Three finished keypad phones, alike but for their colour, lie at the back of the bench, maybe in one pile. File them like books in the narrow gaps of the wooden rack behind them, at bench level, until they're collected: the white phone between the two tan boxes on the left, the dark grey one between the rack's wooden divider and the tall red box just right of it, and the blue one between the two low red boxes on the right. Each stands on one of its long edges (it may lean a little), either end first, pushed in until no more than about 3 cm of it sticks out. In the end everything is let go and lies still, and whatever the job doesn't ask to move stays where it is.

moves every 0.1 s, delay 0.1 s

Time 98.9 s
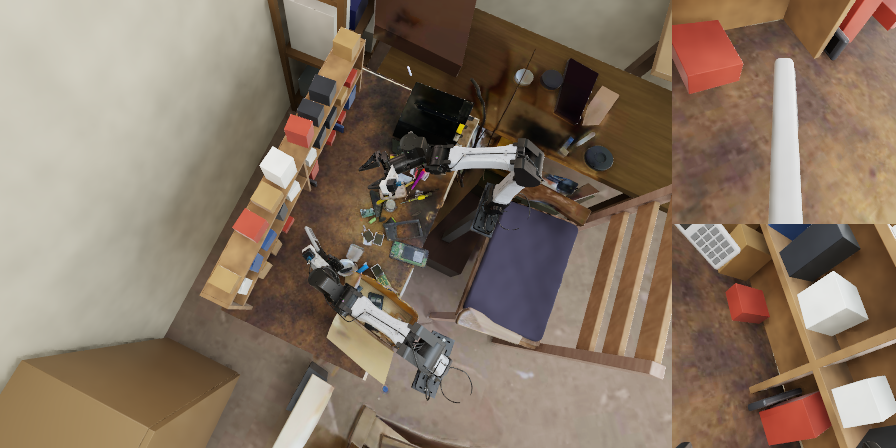C576 R526777363410535476457431559074 L487798304467555577578471555012

R519518545481529489500 L473478476500473519490
R521520544481529488500 L473482475499473518490
R522522543481529487500 L473486474499473517490
R521517544482528488500 L475491475498474516490
R519514542483527490500 L478494477498476515490
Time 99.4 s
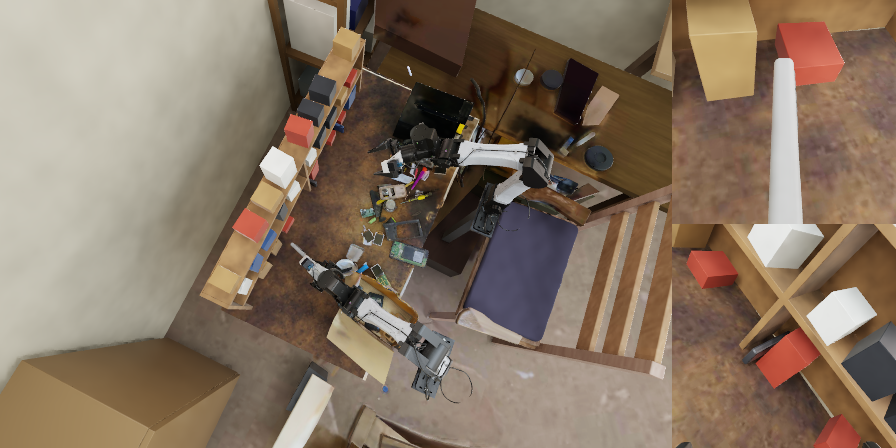C576 R533777376408538493473449582074 L480804295440556557562487578012

R514513533487522491500 L482491483500482513490
R511509529490519493500 L485494486500485511490
R508504526492517495500 L488497488500487509490
R507499527493516496500 L491500489500489507490
R506497525495514497500 L493500491500491506490
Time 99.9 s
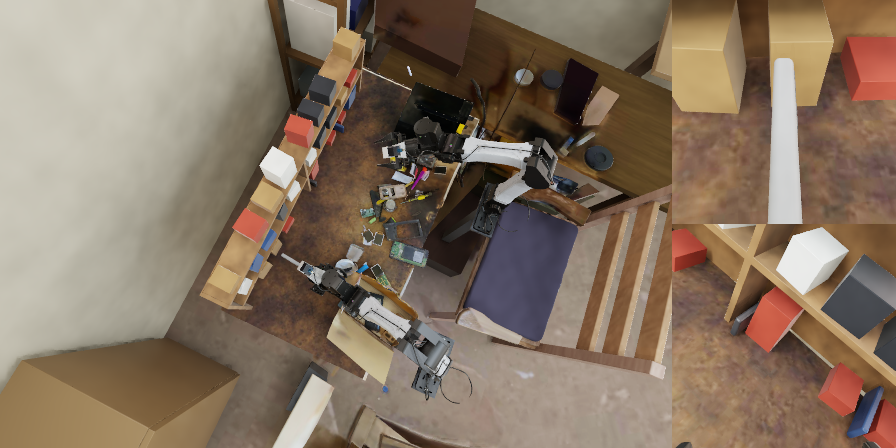C576 R537778384410543504487463592074 L474805290426553542547497588012

R504502520497511497500 L494497493501492506490
R503509515497508496500 L495495494502493506490
R502514513498507495500 L496495495502494506490
R501517512498506494500 L497495495502495505490
R500519511498505494500 L497496496502495505490
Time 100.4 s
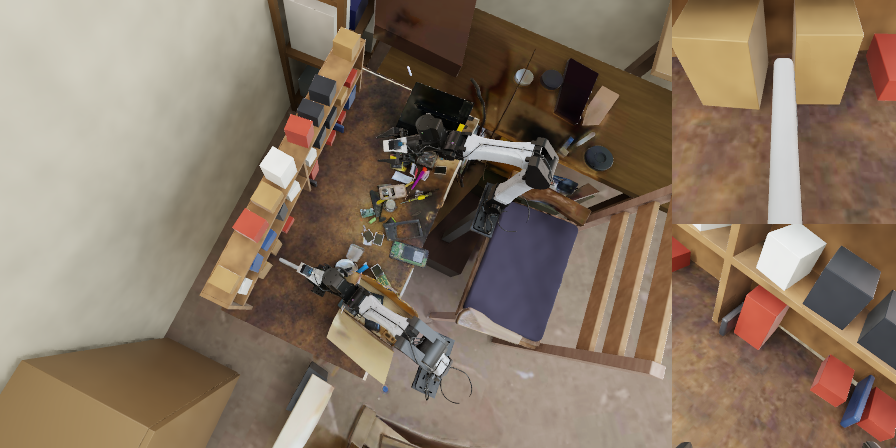C576 R538776386410542507491466594074 L473807288422552535541501591012

R500518511498505494500 L497494497503497505490
R500518511498505494500 L497492499503498505490
R500518510498505494500 L497491499503498505490
R500518510498505494500 L497491499503498505490
R500518510498505494500 L498491499503499504490
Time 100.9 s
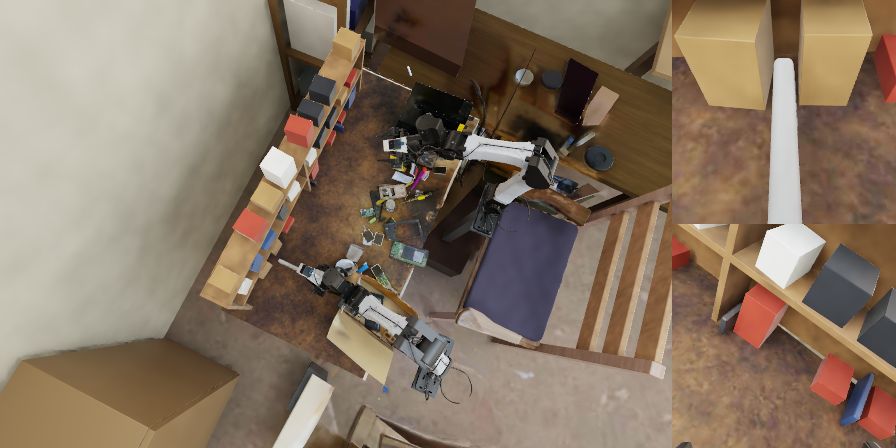C576 R538776387410543508492466594074 L472808288421551534540501592012

R500517510498505494500 L498492499503499504490
R500517510498505494500 L498492499503499504490
R500515509499505495500 L498492499503499504490
R500510509500504496500 L498492499503499504490
R499509509500504497500 L498492499503499504490
